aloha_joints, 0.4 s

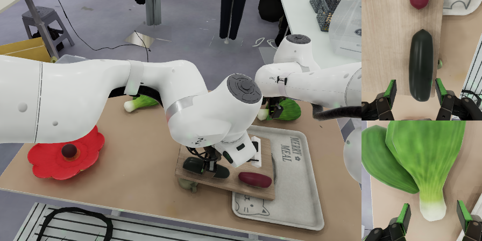R joints -1 33 12 -91 -10 128 89, 708 -308 39, 9 1 -100, -95 -29 -9, 71. L joints -37 18 -20 -101 19 115 25, 386 -89 130, 15 13 -98, -99 2 -15, 62. Camera -1 -71 744, 65 10 -75, 16 -99 0
[-0.651, 0.307, -0.349, -1.761, 0.333, 2.004, 0.435, 0.77, -0.024, 0.578, 0.216, -1.592, -0.169, 2.241, 1.548, 0.87]

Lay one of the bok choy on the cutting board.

[-0.541, 0.229, -0.296, -1.805, 0.243, 2.002, 0.487, 1.00, -0.019, 0.606, 0.209, -1.587, -0.169, 2.263, 1.535, 0.38]
